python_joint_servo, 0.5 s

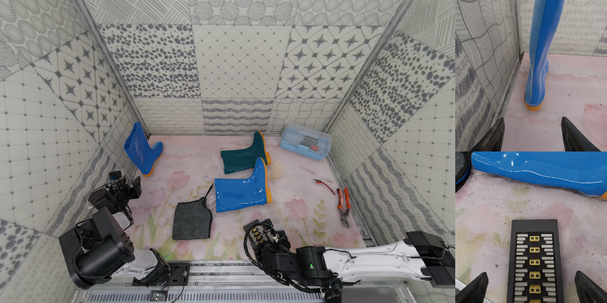R joints 88 63 25 -25 35 53, 105 -83 65, 58 34 -74, 46 -89 -5, 92. L joints 43 88 26 43 36 12, 337 494 128, 96 10 -27, 10 -99 1, 61. Camera -43 64 801, 63 -1 -77, 0 -100 1
right.servo_j([1.531, 1.101, 0.439, -0.431, 0.617, 0.918])
right.gripper.move(0.092)
left.servo_j([0.756, 1.533, 0.445, 0.746, 0.628, 0.209])
left.gripper.move(0.061)

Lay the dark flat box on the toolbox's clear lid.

right.servo_j([1.532, 1.103, 0.438, -0.439, 0.637, 0.920])
left.servo_j([0.756, 1.537, 0.446, 0.746, 0.628, 0.209])
left.gripper.move(0.062)
